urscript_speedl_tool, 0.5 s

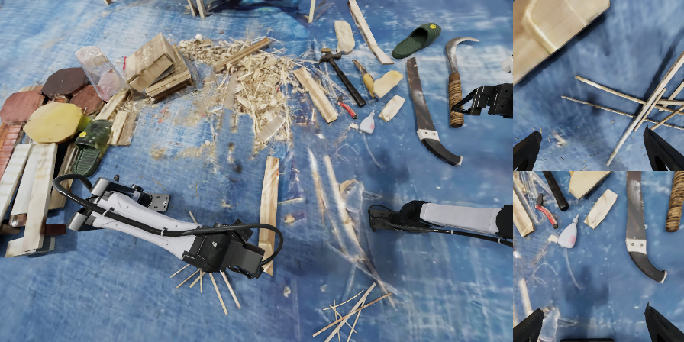R 564 419 310, 3 89 45, 99 2 -11, 92. L -99 621 -34, 1 100 -4, -62 -3 -78, 92. Camera 722, -4 94 33, 100 4 0

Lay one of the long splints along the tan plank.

speedl(in_tool([0.000, 0.000, 0.000, 0.00, 0.00, 0.00]), a=5) # right
rq_move(0) # right
speedl(in_tool([0.043, 0.173, 0.057, -0.02, -0.10, 0.45]), a=5) # left
rq_move(0) # left
